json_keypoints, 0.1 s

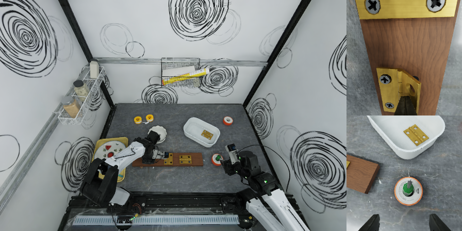R 195 -236 141, 67 24 -71, 33 -94 0, 58. L 241 196 54, 18 0 -98, -98 1 -18, 0. Camera -122 74 900, 64 -2 -77, 0 -100 2
{"right": {"points": [115.2, -264.4, 226.2, 182.1, -199.1, 141.3, 207.9, -273.2, 141.0]}, "left": {"points": [220.1, 195.9, 172.6, 231.5, 195.7, 52.7, 251.2, 195.6, 56.3]}}

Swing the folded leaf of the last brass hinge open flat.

{"right": {"points": [115.1, -264.3, 226.1, 182.2, -199.1, 141.4, 207.9, -272.8, 141.0]}, "left": {"points": [212.2, 195.0, 165.8, 225.7, 195.7, 46.1, 245.6, 195.8, 50.1]}}
